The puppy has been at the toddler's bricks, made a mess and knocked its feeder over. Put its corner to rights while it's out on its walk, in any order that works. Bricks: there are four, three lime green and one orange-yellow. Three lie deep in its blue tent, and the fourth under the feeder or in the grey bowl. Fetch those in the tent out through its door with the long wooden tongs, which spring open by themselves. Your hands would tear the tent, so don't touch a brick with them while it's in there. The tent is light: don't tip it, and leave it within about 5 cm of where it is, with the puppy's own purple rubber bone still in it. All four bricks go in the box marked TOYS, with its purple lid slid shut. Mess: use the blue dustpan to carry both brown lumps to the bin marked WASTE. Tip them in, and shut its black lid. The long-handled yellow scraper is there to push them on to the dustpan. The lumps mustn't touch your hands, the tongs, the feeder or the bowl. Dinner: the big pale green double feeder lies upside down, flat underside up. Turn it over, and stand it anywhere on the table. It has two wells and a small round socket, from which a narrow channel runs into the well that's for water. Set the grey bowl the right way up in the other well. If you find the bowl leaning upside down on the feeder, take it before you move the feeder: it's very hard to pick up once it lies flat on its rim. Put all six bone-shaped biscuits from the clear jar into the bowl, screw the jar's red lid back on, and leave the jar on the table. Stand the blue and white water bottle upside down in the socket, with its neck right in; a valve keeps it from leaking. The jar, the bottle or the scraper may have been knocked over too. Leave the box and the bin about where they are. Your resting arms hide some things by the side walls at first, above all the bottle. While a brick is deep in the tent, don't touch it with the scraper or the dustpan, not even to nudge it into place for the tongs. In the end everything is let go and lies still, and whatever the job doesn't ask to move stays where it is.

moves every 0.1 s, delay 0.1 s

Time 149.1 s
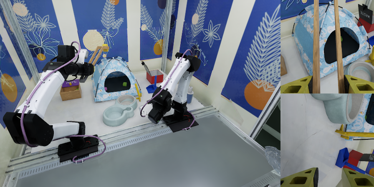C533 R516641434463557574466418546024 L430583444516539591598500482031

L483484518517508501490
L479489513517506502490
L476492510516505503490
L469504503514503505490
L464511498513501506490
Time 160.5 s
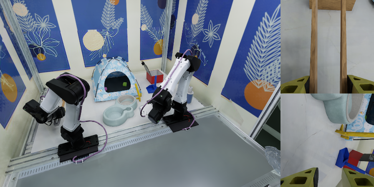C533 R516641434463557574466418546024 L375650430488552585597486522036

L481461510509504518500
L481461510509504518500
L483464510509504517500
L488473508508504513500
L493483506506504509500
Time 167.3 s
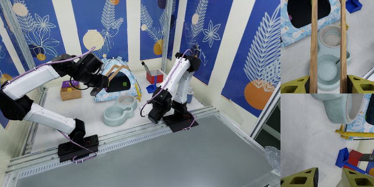C533 R516641434463557574466418546024 L454595420524563574596494474036

L487550498491490508500
L481551503492491509500
L479548505492492508500
L481537506495493506500
L484526505498495505500
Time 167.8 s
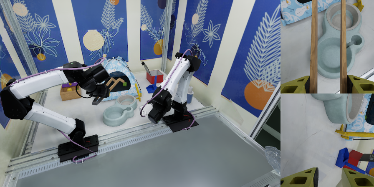C533 R516641434463557574466418546024 L451611419512574566599498484036

L489515504500497504500
L492511504501498504500
L493510504502498504500
L493510503502498504500
L492510503501498504500
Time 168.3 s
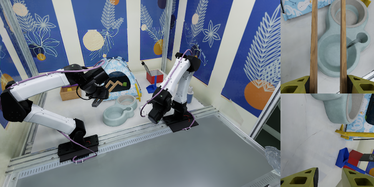C533 R516641434463557574466418546024 L450614420510575565599498486036

L492509503501498504500
L492506503502498504500
L494502503502499503500
L496500503
L497499502
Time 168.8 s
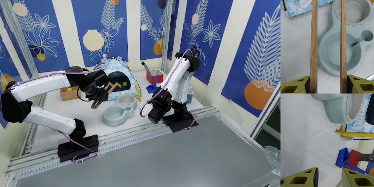C533 R516641434463557574466418546024 L449617420508576565599501487036

L498499502
hold
hold
hold
hold
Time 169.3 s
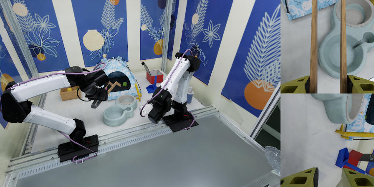C533 R516641434463557574466418546024 L448617420506575566599502488036

hold
L505500505501502499500
L510499511502504498500
L513502522504505497500
L516505530504506497500
L518508536503506497500
L521508539502507496500
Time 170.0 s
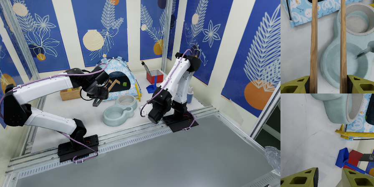C533 R516641434463557574466418546024 L447618428505572569599503490036

L522509541502507496500
L523513542501507496500
L523514541501507495500
L522514541502507494500
L521512541503507494500
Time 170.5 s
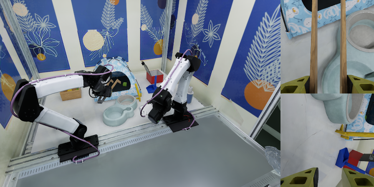C533 R516641434463557574466418546024 L448625443502573568599506491036

L521512541502506494500
L522508542502506495500
L522503543502506495500
L524493545503505494500
L526481549505505493500
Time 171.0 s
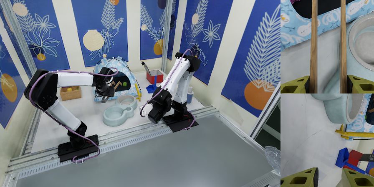C533 R516641434463557574466418546024 L449635457500576565599508491036

L527475550507505492500
L525477548507505492500
L522483540505504493500
L520486534504504494500
L519486526504504494500
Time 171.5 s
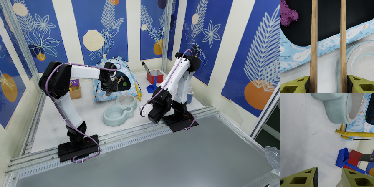C533 R516641434463557574466418546024 L453632472501574567599507491036

L518486521504504494500
L516487515503504494500
L515488513503504494500
L515488511503504494500
L515489511503504494500
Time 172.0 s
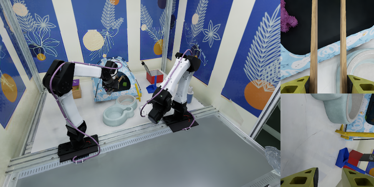C533 R516641434463557574466418546024 L454632475501573568599507491036

L515489511503504494500
L515489511503504494500
L513490509503503494500
L509493506502502496500
L505497502
L502499501
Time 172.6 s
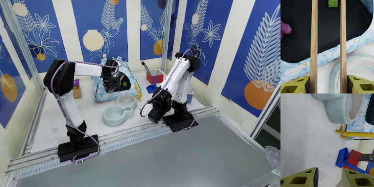C533 R516641434463557574466418546024 L457629478506571570599503488036

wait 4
L500504495
L500508491498499501500
L501513484497499501500
L501518479496499502500
L500519477496499502500
